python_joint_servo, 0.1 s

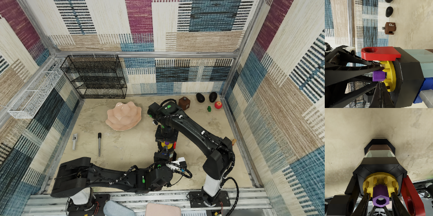R joints 43 99 102 -92 0 59, 228 -96 197, 0 0 -100, -27 -96 0, 34. L joints -85 100 56 19 -68 64, 196 -87 186, 95 -25 -17, -18 -1 -98, 0. Camera -132 -73 893, 64 -1 -77, -3 -100 -1
right.servo_j([0.758, 1.728, 1.772, -1.597, 0.009, 1.022])
right.gripper.move(0.034)
left.servo_j([-1.485, 1.740, 0.975, 0.338, -1.183, 1.122])
left.gripper.move(0.000)

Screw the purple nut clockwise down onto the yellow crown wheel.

right.servo_j([0.759, 1.729, 1.773, -1.597, 0.008, 0.986])
left.servo_j([-1.483, 1.746, 0.975, 0.313, -1.173, 1.120])
